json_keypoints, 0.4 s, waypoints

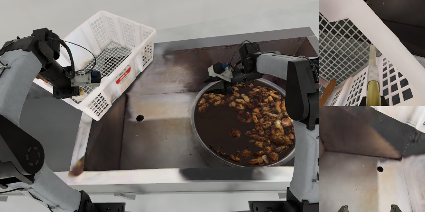R 448 -116 46, 2 91 -42, 99 3 12, 45. L 380 355 162, 17 6 -98, -97 -18 -17, 12. Camera 1 -2 693, 49 10 -86, 0 -99 -12
{"right": {"points": [445.2, -224.7, 97.2, 415.6, -116.9, 42.6, 480.4, -115.1, 50.2]}, "left": {"points": [359.9, 348.0, 280.6, 364.0, 352.0, 159.6, 395.5, 357.7, 165.2]}}

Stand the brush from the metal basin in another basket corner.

{"right": {"points": [445.1, -224.7, 97.1, 415.0, -117.0, 42.4, 480.8, -115.0, 50.1]}, "left": {"points": [357.7, 340.5, 272.7, 367.5, 345.5, 152.8, 386.9, 349.0, 156.1]}}
